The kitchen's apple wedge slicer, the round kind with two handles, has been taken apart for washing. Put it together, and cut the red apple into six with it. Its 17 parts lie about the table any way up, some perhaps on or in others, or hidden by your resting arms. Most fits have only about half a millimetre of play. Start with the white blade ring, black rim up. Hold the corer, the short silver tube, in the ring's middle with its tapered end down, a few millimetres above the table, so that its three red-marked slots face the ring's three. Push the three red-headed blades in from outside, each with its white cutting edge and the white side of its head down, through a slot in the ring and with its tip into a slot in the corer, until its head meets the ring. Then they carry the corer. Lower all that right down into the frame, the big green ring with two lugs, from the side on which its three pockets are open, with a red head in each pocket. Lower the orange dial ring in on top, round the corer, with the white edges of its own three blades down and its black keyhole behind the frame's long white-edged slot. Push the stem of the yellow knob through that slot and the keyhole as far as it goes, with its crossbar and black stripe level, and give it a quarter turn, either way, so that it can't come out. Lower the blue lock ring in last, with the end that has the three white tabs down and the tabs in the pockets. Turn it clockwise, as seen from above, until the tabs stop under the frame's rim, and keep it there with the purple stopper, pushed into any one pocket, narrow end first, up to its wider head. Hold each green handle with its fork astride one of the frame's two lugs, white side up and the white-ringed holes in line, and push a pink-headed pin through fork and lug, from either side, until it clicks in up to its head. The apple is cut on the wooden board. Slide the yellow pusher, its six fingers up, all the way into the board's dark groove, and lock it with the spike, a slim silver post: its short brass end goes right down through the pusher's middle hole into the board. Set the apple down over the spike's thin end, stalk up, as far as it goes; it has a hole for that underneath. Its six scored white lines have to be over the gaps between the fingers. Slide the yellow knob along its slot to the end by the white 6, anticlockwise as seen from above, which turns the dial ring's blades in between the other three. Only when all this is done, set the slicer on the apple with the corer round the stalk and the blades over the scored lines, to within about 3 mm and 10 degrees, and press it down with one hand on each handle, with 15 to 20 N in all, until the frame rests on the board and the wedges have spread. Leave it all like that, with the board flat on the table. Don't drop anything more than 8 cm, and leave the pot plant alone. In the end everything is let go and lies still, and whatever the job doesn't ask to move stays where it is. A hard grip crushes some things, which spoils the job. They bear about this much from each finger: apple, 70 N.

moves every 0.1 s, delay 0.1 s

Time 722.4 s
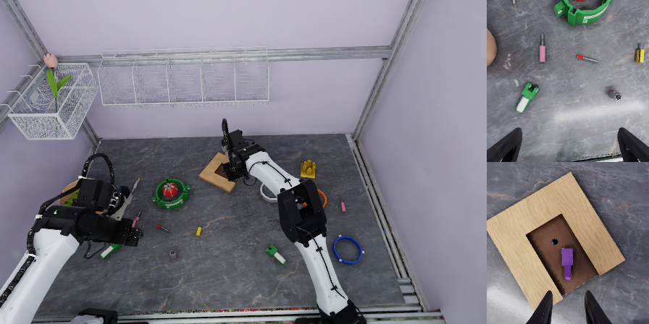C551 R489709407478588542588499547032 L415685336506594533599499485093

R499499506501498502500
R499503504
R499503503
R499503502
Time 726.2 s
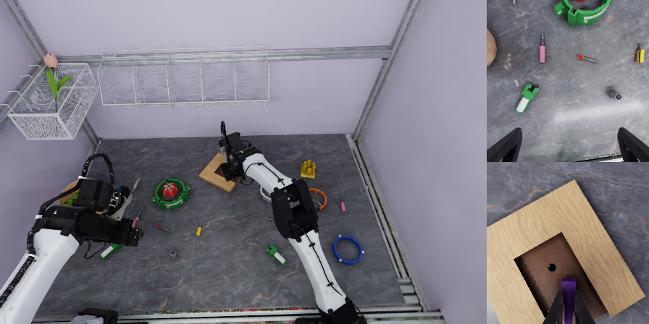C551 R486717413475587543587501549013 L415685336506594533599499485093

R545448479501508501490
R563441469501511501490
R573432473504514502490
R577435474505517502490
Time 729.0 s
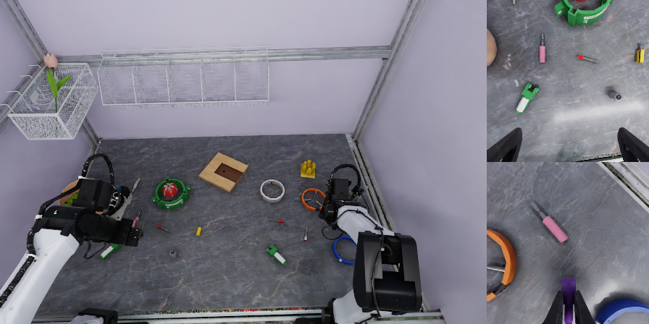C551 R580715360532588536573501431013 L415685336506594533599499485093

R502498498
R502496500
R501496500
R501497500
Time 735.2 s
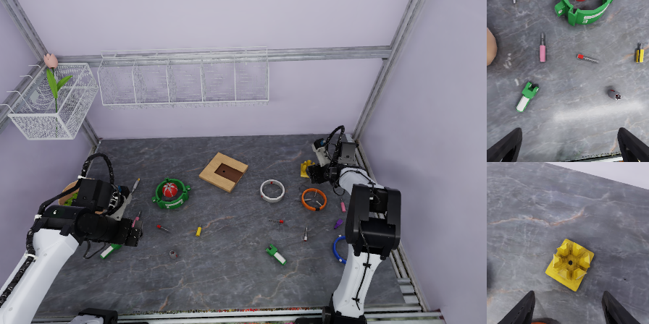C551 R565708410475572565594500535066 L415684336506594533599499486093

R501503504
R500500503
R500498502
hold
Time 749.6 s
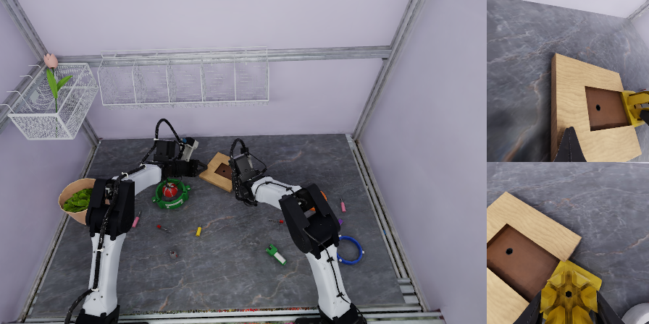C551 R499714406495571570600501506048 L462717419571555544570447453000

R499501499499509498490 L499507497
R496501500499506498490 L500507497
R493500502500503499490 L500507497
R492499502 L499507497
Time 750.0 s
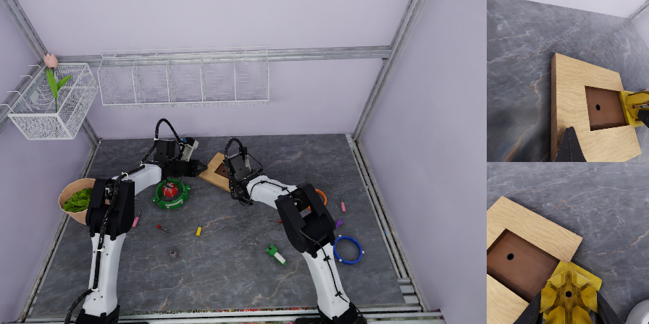C551 R498714407499571570600501500048 L462717419571555544570447453000

R496499500 L500507497
R498499499499503498490 L500507497
R501500498499503498490 L500507497
R501500498499502498490 L500507497
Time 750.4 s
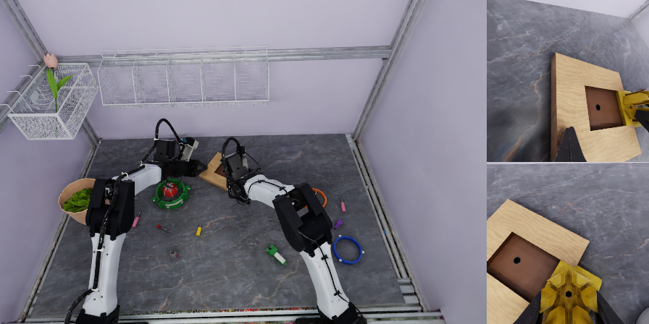C551 R496714408499571571600501500048 L462717419571556544570447453000

R502500497 L499507497
R502500497 L500507497
R501500498 L500507497
R501500498 L500507497
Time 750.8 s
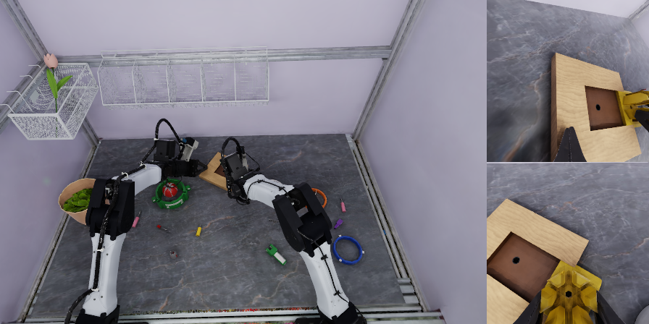C551 R496714408500571571600500500048 L462717419571556544570447453000

L500507497
L499507497
L500507497
L500507497
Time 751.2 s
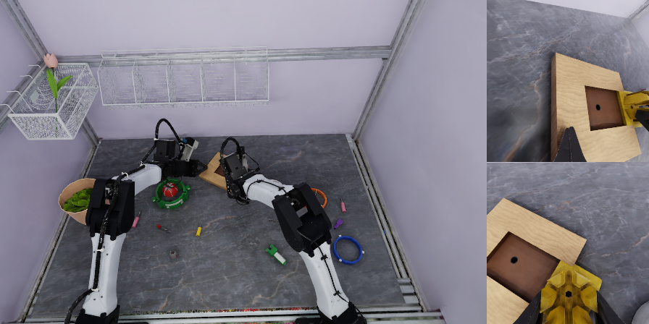C551 R496714408502571570600499498048 L462717419571556544570447453000

R493501502499500500490 L500507497
R487503505498501499490 L499507497
R481503508 L499507497
R478503510 L500507497
R473505513 L501507496
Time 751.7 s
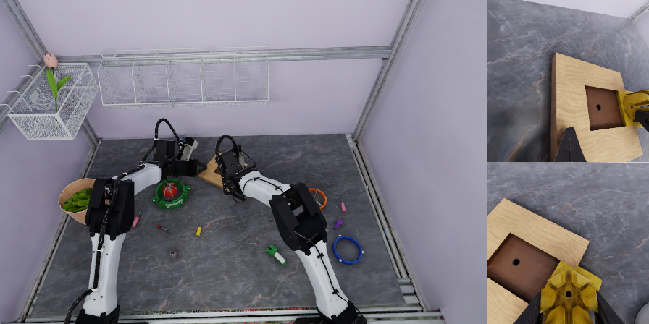C551 R494713409505573568600496497048 L461717420570556544571447454000

R469507514501499503490 L502507495
R466508514501498504490 L505507493497502500500
R463508514501497504490 L508507491497502500500
R463508513502497505490 L510508490497503499500
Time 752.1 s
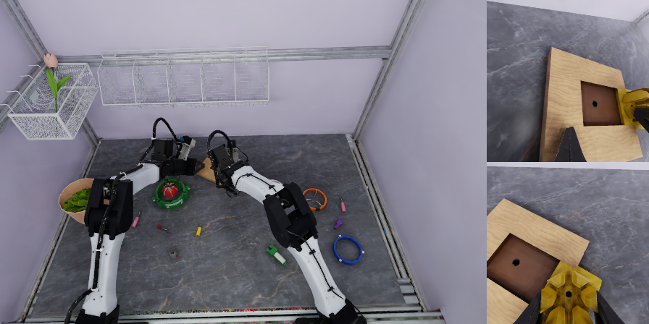C551 R490712413508573568600494495048 L459716421568556547573449455000

R464508511502496505490 L511508489497503499500
R466506508503496506490 L511508488496504499500
R466504508504495507490 L512508488496504499500
R469504505504495507490 L512508487496504499500
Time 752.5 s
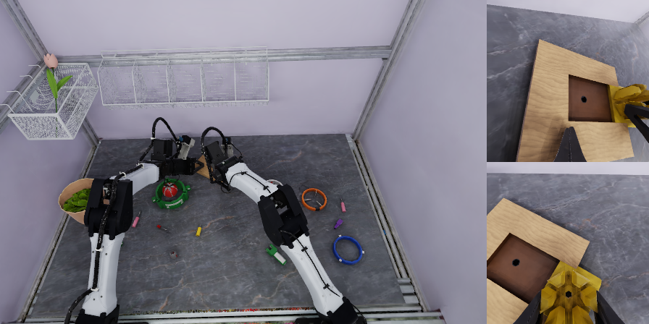C551 R486713417509573568600493494048 L458716422568556548574450455000

R470504504504495507490 L512508487496504499500
R471504503504495507490 L513508487496504499500
R471504503504494507490 L513508487496504499500
R472504503504494507490 L513508487496504499500
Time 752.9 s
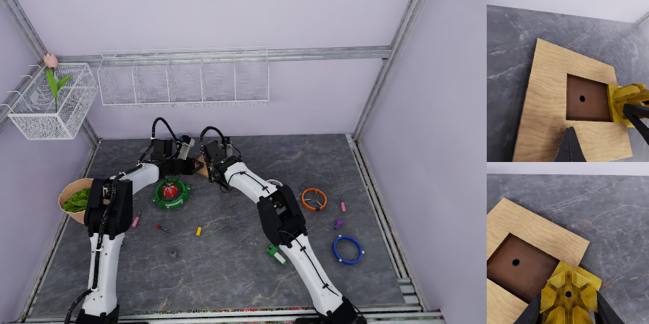C551 R485713417510573567600493493048 L458716422567556548574450455000

R471504503504494507490 L513509487496504499500
R472504503504495507490 L513509487496504499500
R472504503504495507490 L513509487496504499500
R472504504504495507490 L513508487496504499500
R473505506504495507490 L513508487496504499500
R471506505504495507490 L513508487496504499500
R469507505504495507490 L513509487496504499500
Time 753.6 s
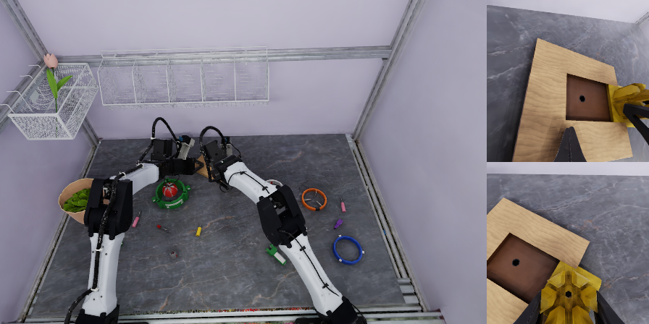C551 R485712417510573567600493493048 L458716422567556548574450455000

R469506503504495507490 L513509487496504499500
R469506502504494507490 L513509486496504499500
R469505501503494507490 L513509486496504499500
R469504502503494506490 L513509486496504499500
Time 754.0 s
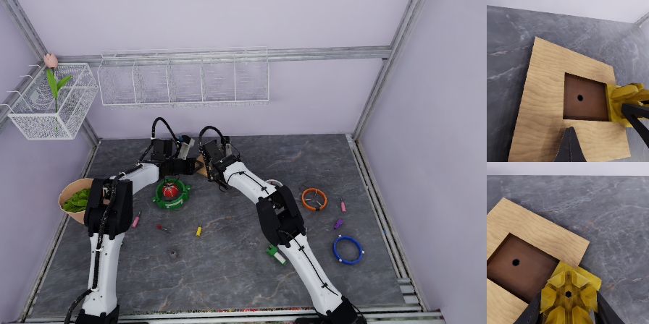C551 R484713418510573567600493493048 L458716422567556548574450455000

R469503504504494507490 L513509486496504499500
R470503506505494507490 L513509486495504499500
R469504505505494507490 L513509486495505499500
R469504505505494507490 L514509486495505498500
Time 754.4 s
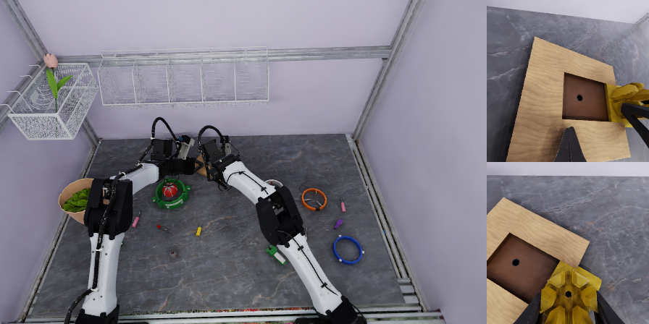C551 R484713418510573567599493493048 L458716422567556548574450455000

R469504504505494507490 L514509486495505498500
R469504504504494507490 L514509486496505498500
R470504503504494507490 L514509486496505498500
R470504503504494507490 L514509486496505498500
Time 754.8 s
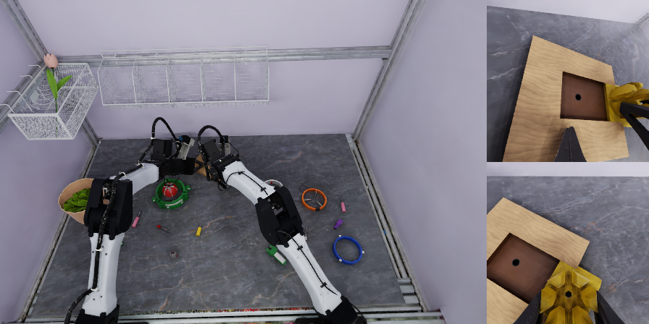C551 R484713419510573567599493493048 L458716422567556548574450455000

R471504502504494507490 L514509486495505498500
R471504502504494507490 L514509486495505498500
R471504502504494507490 L514509486496505498500
R471504502504494507490 L514509486496505498500
R472504504504494506490 L514509486496505498500
R473505505504494506490 L514509486495505498500
R471505504504494506490 L514509486495505498500
R470506503504494507490 L514509486495505498500
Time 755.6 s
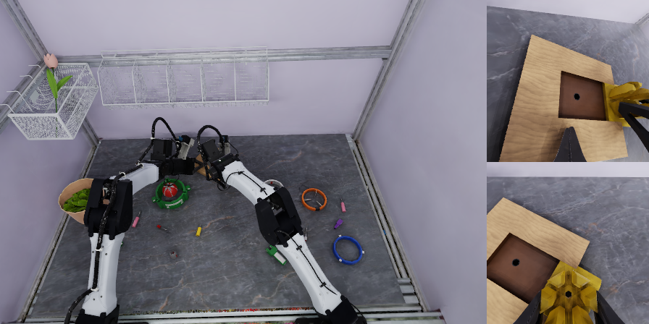C551 R483713419510573567599493493048 L458716422567556548574450455000

R469505502504494507490 L514509486496505498500
R469504501504494506490 L514509486496505498500
R470503503504494506490 L514509486496505498500
R470502505504494507490 L514509486496505498500
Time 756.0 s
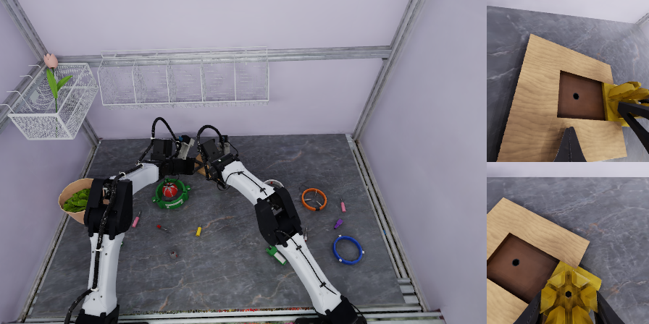C551 R483713419510573567599493493048 L458716422567556548574450455000

R470503504504494507490 L514509486496505498500
R470505504504494507490 L514509486495505498500
R471504503505494507490 L514509486495505498500
R472504503505494507490 L514509486495505498500
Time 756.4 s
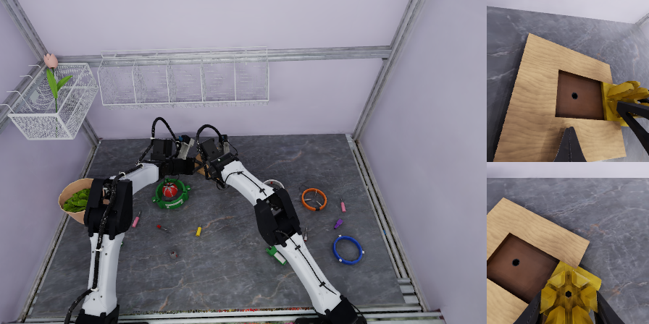C551 R483713420510573567599493492048 L458716422567556548574450455000

R472504503504494507490 L514509486496505498500
R472504503504494507490 L514509486496505498500
R472504503504494507490 L514509486495505498500
R472504503505494507490 L514509486495505498500
R472504503505494506490 L514509486495505498500
R472504503505494506490 L514509486496505498500
R475503504505494507490 L511509489496504499500
R478502505506495508490 L508508491497503499500
R482502504505495508490 L507508493498502499500
R487501502504495507490 L505507496
R493499500503495506490 L504506498500501499500
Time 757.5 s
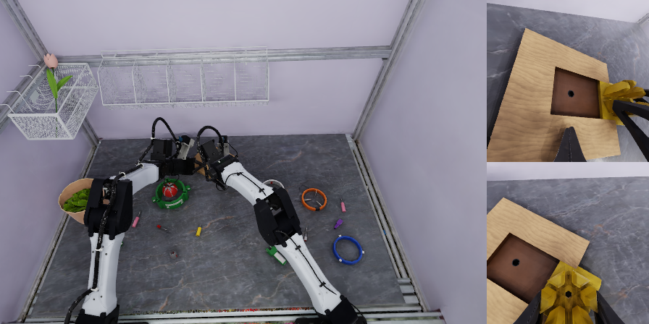C551 R482714420508572569600496492048 L458717422567557548574450456000

R497499500502496505490 L502506499
R501500498501496504490 L500507501501500500500
R506500497499497503490 L499507502
R506500497498497502490 L499507502
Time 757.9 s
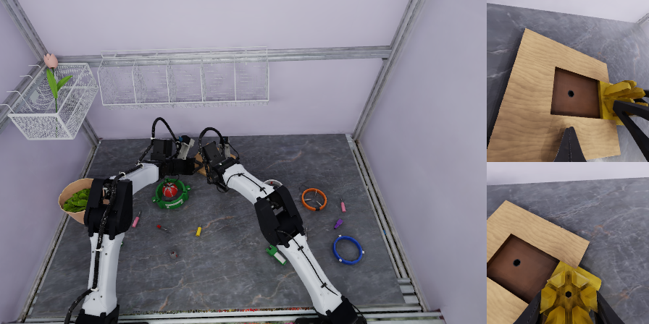C551 R482714420506570571600499492048 L458717422567557548574450456000

R504500497497497501490 L499507501
R504500497497497500490 L499507501
R504500497497497500490 L500507501
R504500497497497500490 L500507501
R504500497497497500490 L500507501
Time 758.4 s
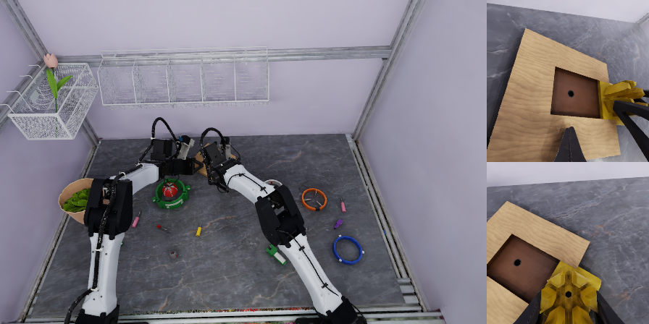C551 R482714420505570571600501493048 L458717422567557548574450456000

R503500496497497500490 L500507501
R502500496498498500490 L500507501
R502500496 L500507501
R502500497 L500507501
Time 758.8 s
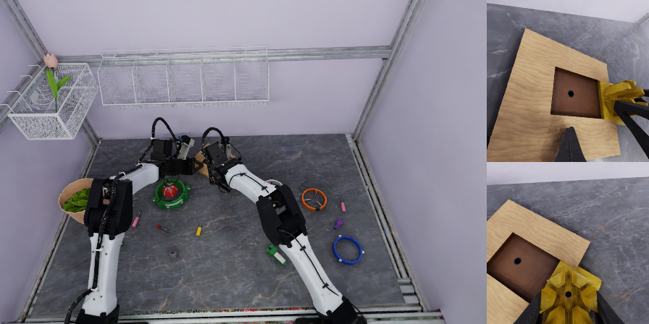C551 R482714420503570571600501495047 L458717422567557548574450456000

R502499498 L500507501
R501499498 L500507501
R501499498 L500507501
R501499498 L500507501
R502499498 L500507501
R502499498499500500516 L500507501
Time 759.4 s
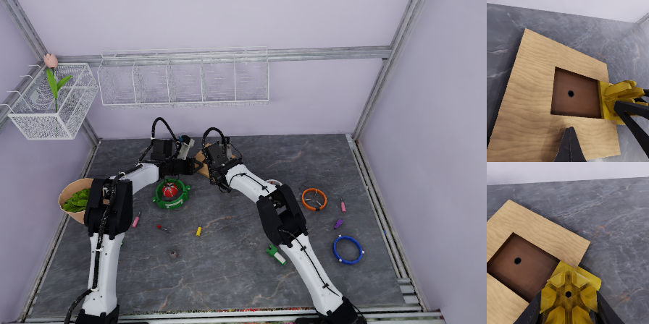C551 R482714420502570571600501495047 L458717422567557548574450456000

R501499499499500500516 L500507501
R500499500500500500515 L499507501
R498495506504501501500 L499507501
R497493509505501502500 L499507501
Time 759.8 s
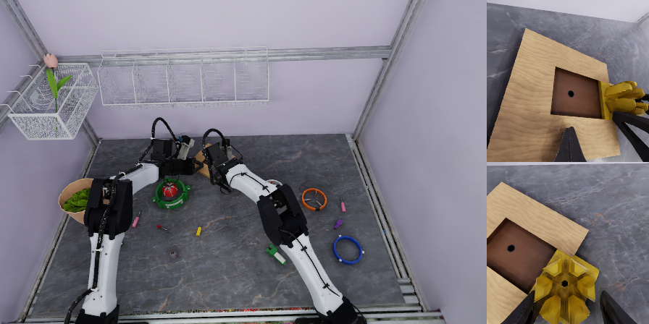C551 R483716417503575566600499497062 L458717422567557548574449456000

R497493509505501502500 L499507501
R497493509505501502500 L499507501
R497494507504501502500 L500507501
R498495506503501501500 L499507501
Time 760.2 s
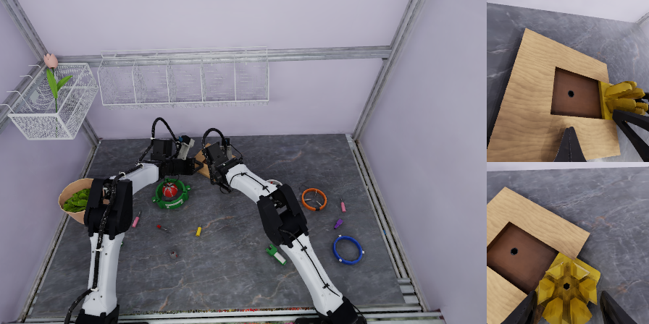C551 R483715418502573568600500497062 L458717422567557548574449456000

R500497504 L499507501
R500498503 L499507501
L499507501
R500502500 L499507501
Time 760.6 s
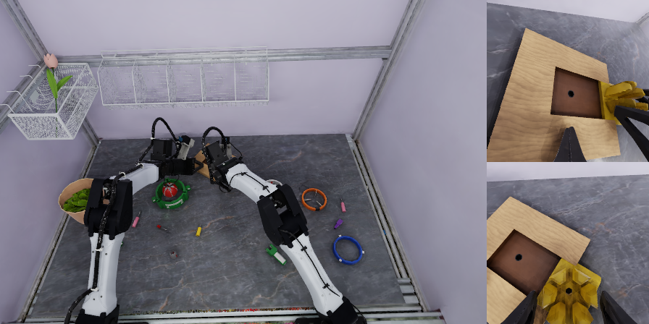C551 R482713419502572570600501496062 L458717422567557548574449456000

R500504499 L499507501
R501505499 L499507501
R501505499 L499507501
R501505499 L499507501
R500505499 L499507501
R500504499 L499507501
R500504499 L499507501
R500505499 L499507501
R501505499 L499507501
R501505499 L499507501
R501505499 L499507501
R500505499 L499507501
R500504499 L499507501
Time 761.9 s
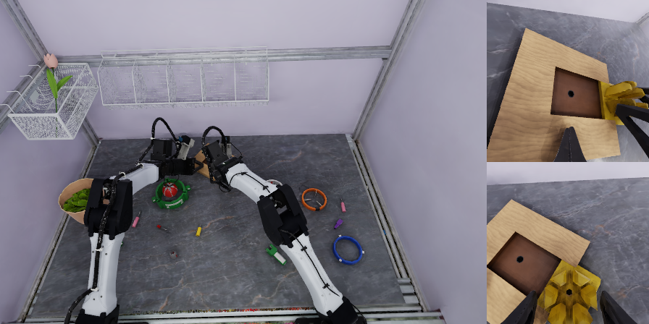C551 R482713419502571570600501496062 L458717422567557548574449456000

R500503499 L500507501
L499507501
L499507501
L499507501
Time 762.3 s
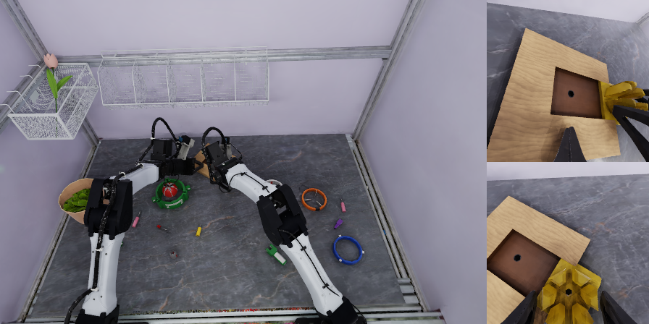C551 R482714419502572569600501496062 L458717422567557548574449456000

R499491492 L499507501
R498483485 L499507501
R498476482502495501500 L499507501
R497465480504490502500 L499507501
R493459488508476504489 L499507501
R488462497511465506489 L500507501
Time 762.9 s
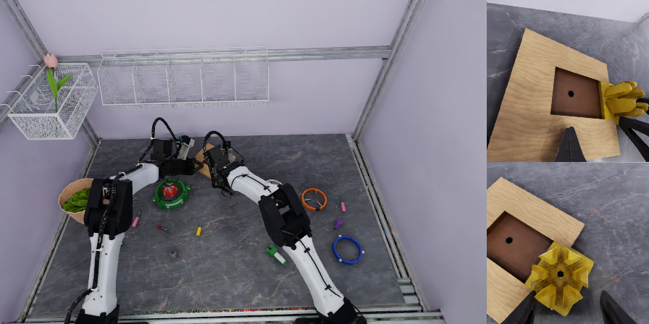C551 R484715413501574567600498500060 L458717422567557548574449456000

R492472500510460506486 L499507501
R501480502509460505491 L499507501
R505484500508460504487 L499507501
R503483496508460505491 L499507501
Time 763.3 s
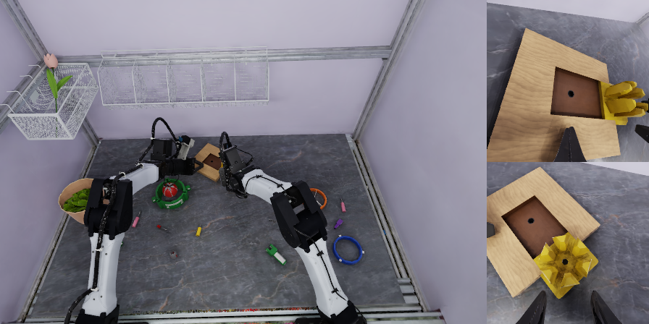C551 R487715411478574564595500532042 L458717422567557548574449456000

R500480494509459505487 L500507501
R500479492509459506491 L500507501
R502479494509462506487 L499507501
R506481495509464506492 L499507501
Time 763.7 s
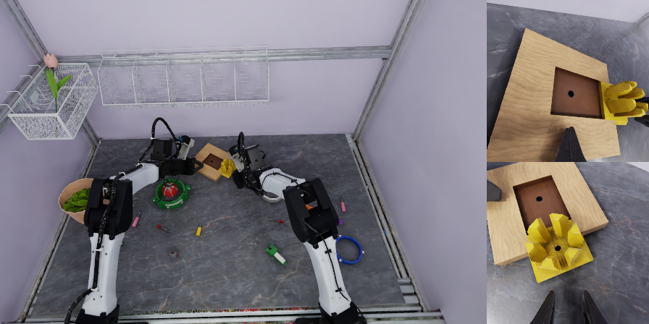C551 R493718411457573554579501561026 L458717422567557548574449456000

R501488498507475505489 L499507501
R496497500504484504493 L500507501
R487501500502490503493 L499507501
R482508499501493503500 L499507501
